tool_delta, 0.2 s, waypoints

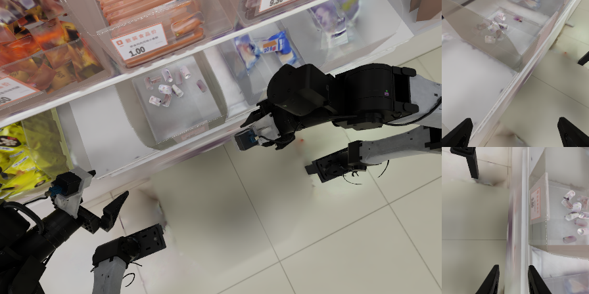R 65 468 134, -60 80 -3, -41 -28 87, 32. L -265 490 10, 40 62 68, 87 0 -50, 94. Camera 625, 0 98 20, 100 0 0

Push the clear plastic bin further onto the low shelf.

R485502485496496500501 L500500500500500500501
